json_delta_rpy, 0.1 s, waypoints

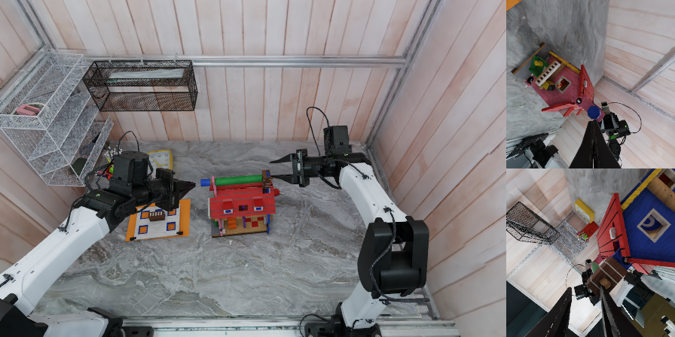R 381 -134 261, 23 90 -36, -73 -8 -68, 37. L 335 106 251, 56 -63 -54, 63 -11 77, 3. Camera -124 -62 877, 64 -1 -77, -1 -100 0

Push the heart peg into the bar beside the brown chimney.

{"right": {"position": {"x": -10.0, "y": -14.7, "z": 0.0}, "rotation": {"roll": -0.9, "pitch": 2.1, "yaw": -0.3}}, "left": {"position": {"x": 0.2, "y": -0.2, "z": -0.2}, "rotation": {"roll": 0.1, "pitch": -0.2, "yaw": 0.7}}}
